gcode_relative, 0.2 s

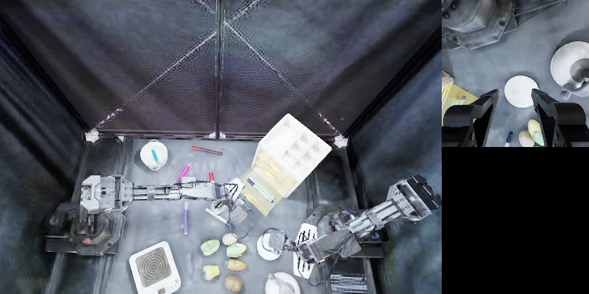R -82 -284 193, 11 -10 -99, -95 26 -13, 41. L 113 -82 104, 13 -49 -86, 63 -63 45, 10. Camera -171 4 1134, 44 -2 -90, 2 -100 3

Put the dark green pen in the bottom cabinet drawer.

T1 G91 G1 X0.0 Y0.0 Z0.0 A0.0 B0.0 C0.0 S42.0
T2 G91 G1 X8.4 Y-27.4 Z1.9 A-0.6 B-0.6 C-0.3 S0.0
